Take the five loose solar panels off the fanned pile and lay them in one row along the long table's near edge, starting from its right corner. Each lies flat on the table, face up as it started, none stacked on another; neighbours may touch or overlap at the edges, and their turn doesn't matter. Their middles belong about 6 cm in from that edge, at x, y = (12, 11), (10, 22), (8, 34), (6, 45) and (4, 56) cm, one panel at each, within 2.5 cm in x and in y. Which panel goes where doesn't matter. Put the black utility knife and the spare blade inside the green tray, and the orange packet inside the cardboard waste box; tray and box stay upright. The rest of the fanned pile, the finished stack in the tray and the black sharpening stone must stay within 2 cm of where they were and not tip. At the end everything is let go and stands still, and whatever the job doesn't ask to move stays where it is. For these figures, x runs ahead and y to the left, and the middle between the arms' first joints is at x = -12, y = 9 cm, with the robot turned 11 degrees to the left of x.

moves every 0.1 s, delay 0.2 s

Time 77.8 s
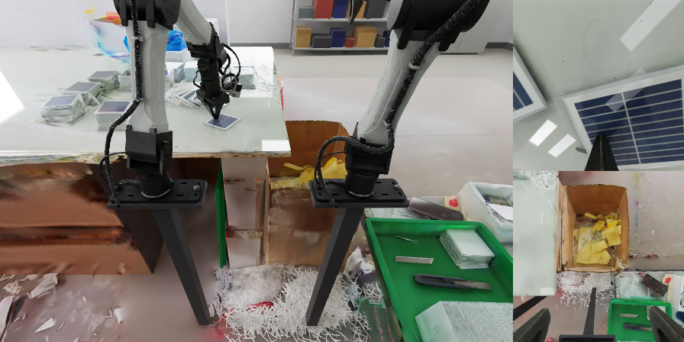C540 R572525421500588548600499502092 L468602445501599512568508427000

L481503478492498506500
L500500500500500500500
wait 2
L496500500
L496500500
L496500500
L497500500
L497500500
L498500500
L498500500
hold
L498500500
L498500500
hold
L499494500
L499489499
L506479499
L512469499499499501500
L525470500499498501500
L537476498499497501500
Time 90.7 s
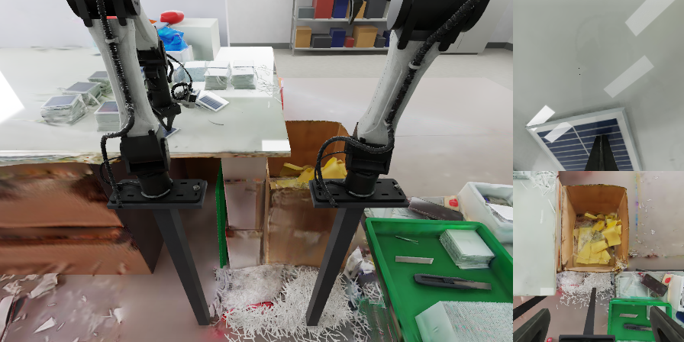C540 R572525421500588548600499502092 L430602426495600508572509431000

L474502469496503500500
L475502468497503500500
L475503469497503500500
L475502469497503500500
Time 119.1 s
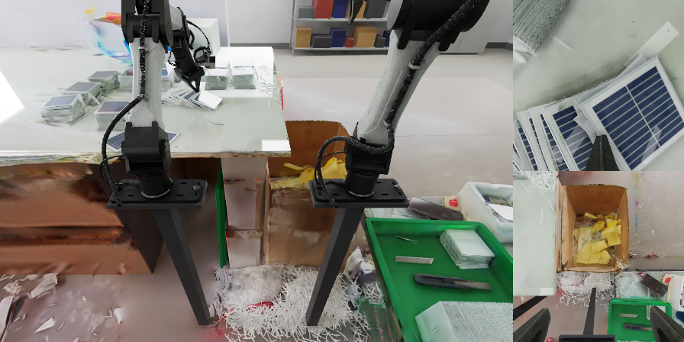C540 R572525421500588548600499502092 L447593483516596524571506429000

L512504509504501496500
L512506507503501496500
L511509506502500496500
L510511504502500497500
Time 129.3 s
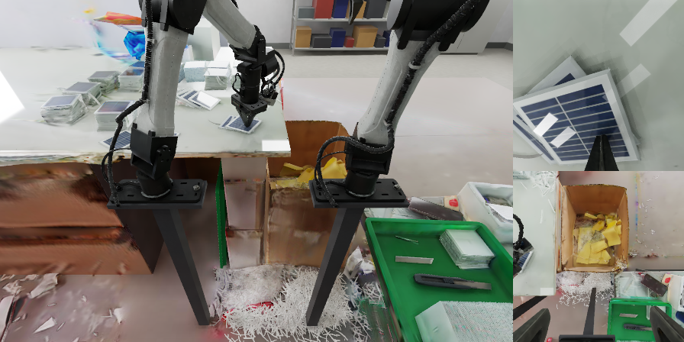C540 R572525421500588548600499502092 L497601430492599511567513427000

L508500480493499499500
L506500482494499499500
L504500484494499499500
L504500485494500498500
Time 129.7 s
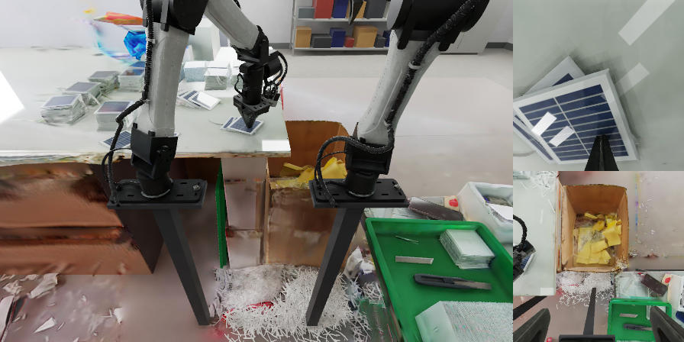C540 R572525421500588548600499502092 L498601428492599510567513427000

L500500500500500500500
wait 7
L501495499
L500490499
L498480501500499500500
L495471502499498499500
L488470505498490498500
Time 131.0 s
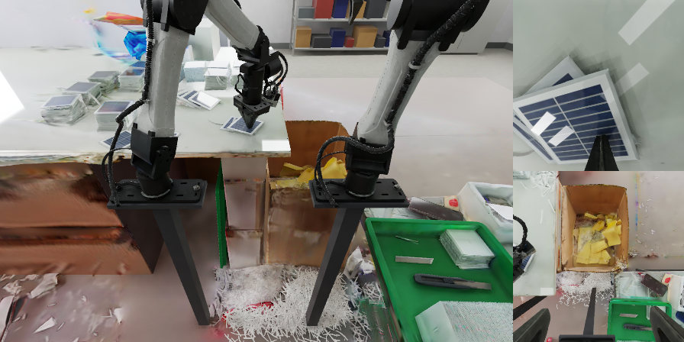C540 R572525421500588548600499502092 L498601428492599510568513427000

L486471510499484495500
L480475514499478493500
L478477515499475493500
L479477515500474492500
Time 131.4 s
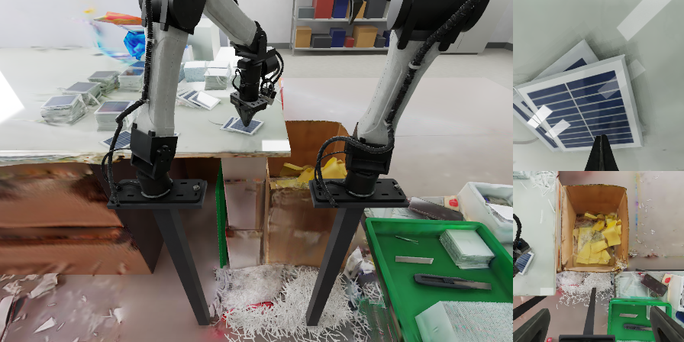C540 R572525421500588548600499502092 L494599428491599505573510432000

L481477516500474492500
L481479515500474492500
L481479516500474492500
L484485515500477492500
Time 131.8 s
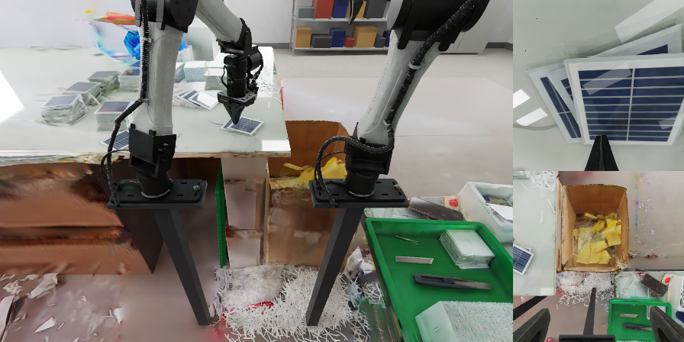C540 R572525421500588548600499502092 L486599432494600499588505452000

L487490513500479493500
L494490510501486494500
L500496507501491496500
L503501506502495497500
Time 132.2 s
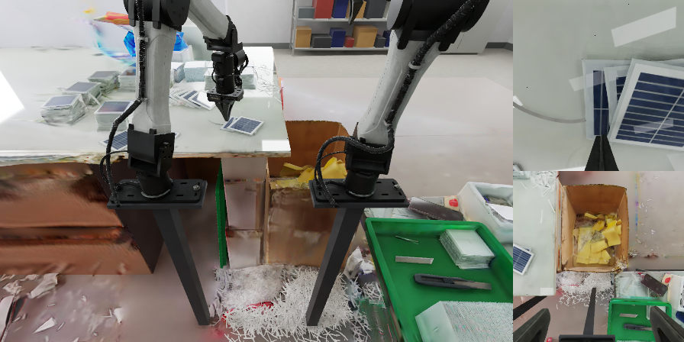C540 R572525421500588548600499502092 L479598435499600496596500473000

L503505506502497497500
L503508506502498497500
L502509504501498498500
L501508504
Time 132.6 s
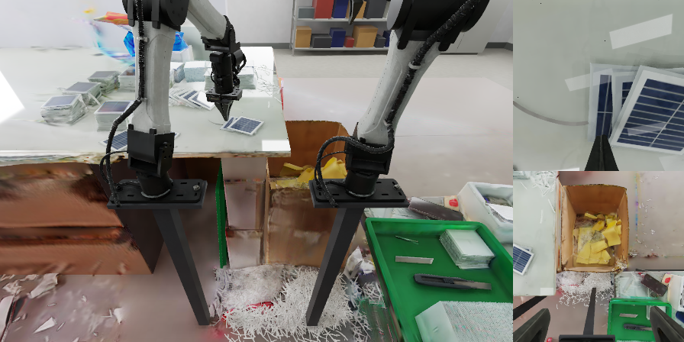C540 R572525421500588548600499502092 L479599436501600497597499477000

L501507504
L501508504
L501507504
L501504504
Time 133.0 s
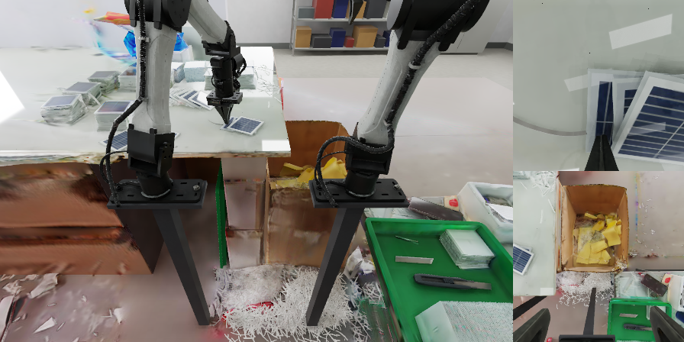C540 R572525421500588548600499502092 L479602436501600497597498477000

L501502504
L501502503
L501502503
L501502503
L501502503
L501502503
L501501503
L500502502
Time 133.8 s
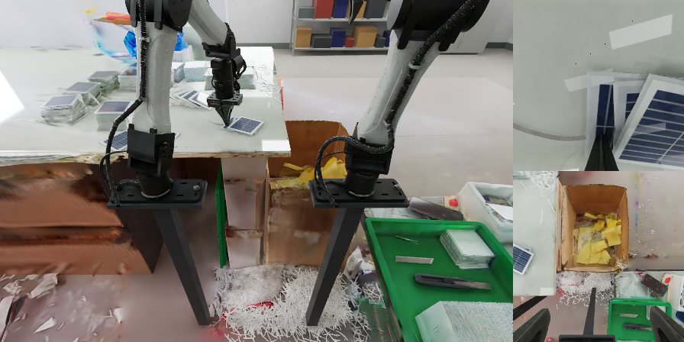C540 R572525421500588548600499502092 L479603436501600497597498477000

L500501502
L500501502
L500501502
L500501502
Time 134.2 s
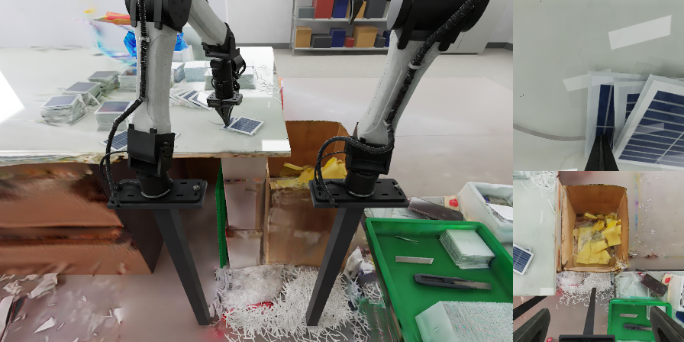C540 R572525421500588548600499502092 L479603436502600497597498478000

L500501502500499499540
L500500502500499500540
L498501501500500501540
L495501500500500503540
L495502499500500503540
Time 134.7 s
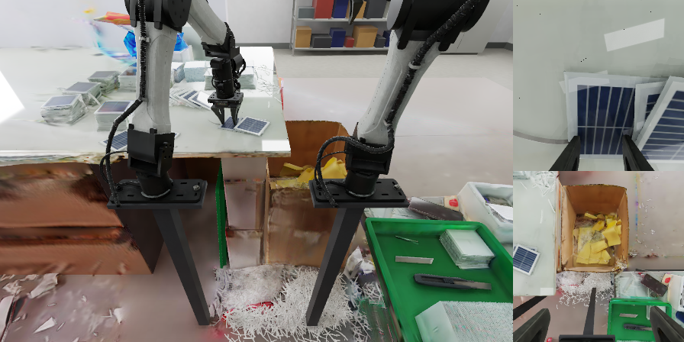C540 R572525421500588548600499502092 L481602436506600498597494478042

L494502498499500503529
L493503497499500504513
L493503497498500504506
L493503497498500504500
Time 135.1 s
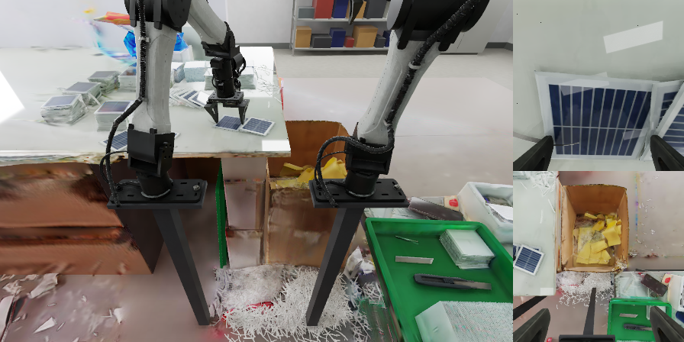C540 R572525421500588548600499502092 L481602437506600499597494478090

L493503497498500504500
L493503497498500504500
L493503497498500504500
L494498497498500503500
L496493497498500503500
L498482499498500503500
L501471501498500503500
L503469504500503504484
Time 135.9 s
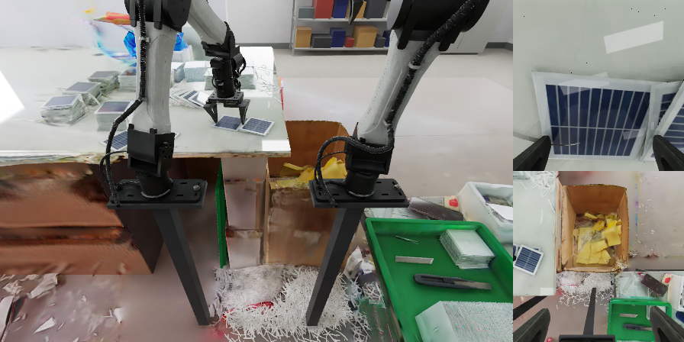C540 R572525421500588548600499502092 L481602437506600499597494478093

L506471507502507504484
L505480507503510505469
L508484508504514506478
L510487510505517506467
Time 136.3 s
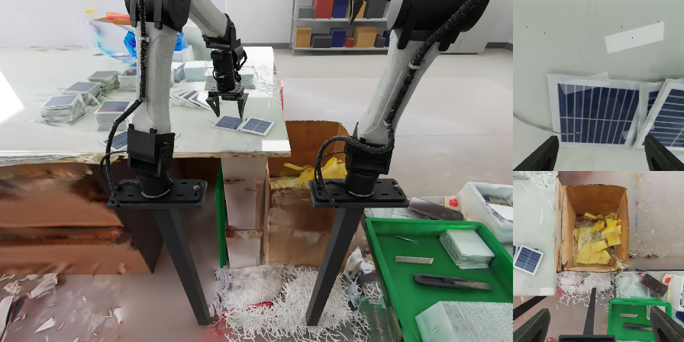C540 R572525421500588548600499502092 L481597439505600499598495479073

L511488512505519506477
L511488513506519506466
L510488514507519506478
L510492513506518506476
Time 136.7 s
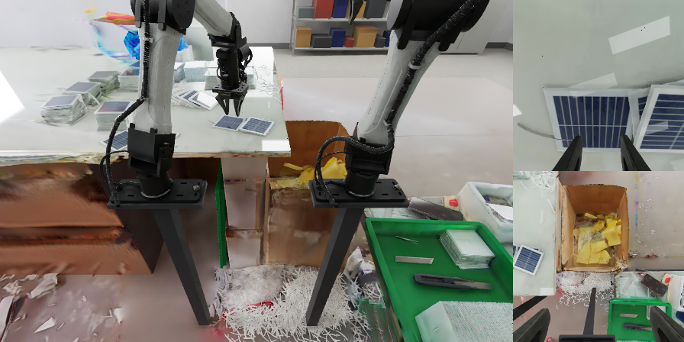C540 R572525421500588548600499502092 L484597442501600502595499467030

L510496515507516505486
L509501515506512503500
L507502513506509502500
L506502511505507501500
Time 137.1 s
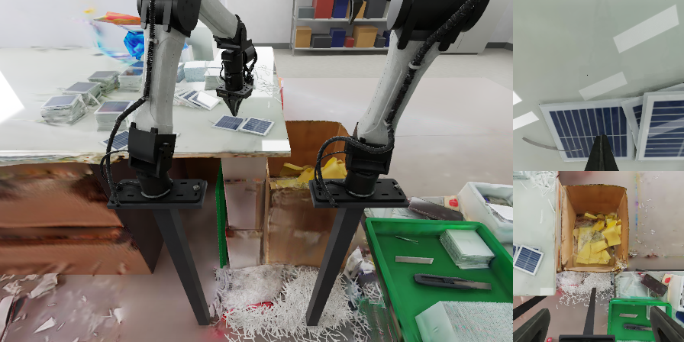C540 R572525421500588548600499502092 L486599443498600504590504456000

L506501508505506501500
L505501505504505501500
L504503503503505502500
L503504502502505502500
